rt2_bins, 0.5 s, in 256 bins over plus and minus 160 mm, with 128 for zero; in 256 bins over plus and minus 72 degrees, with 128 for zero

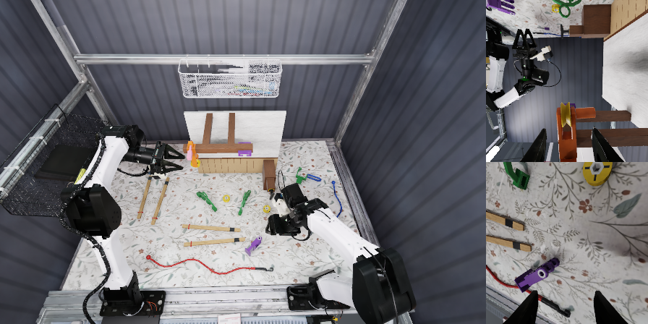R 209 -176 83, 13 38 -91, 12 -92 -37, 52. L 375 151 288, 0 -95 -31, 100 -1 3, 40. Camera -131 -53 891, 64 -2 -77, -2 -100 0

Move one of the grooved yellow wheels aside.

0 177 116 114 110 91 160 110 128 128 128 128 128 128 141
